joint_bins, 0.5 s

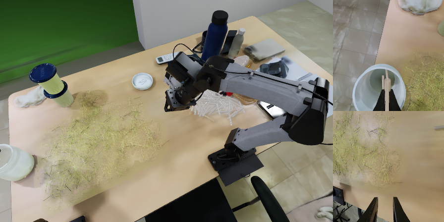R joints 34 69 62 -57 -12 40, 214 -162 181, 25 41 -88, 0 -91 -42, 24. L joints 17 74 60 -42 2 2, 323 439 172, 55 12 -83, 23 -97 1, 7. Camera -107 -8 742, 48 -21 -85, -42 -91 -1

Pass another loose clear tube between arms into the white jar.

128 128 128 128 128 128 66 134 132 129 131 131 133 0
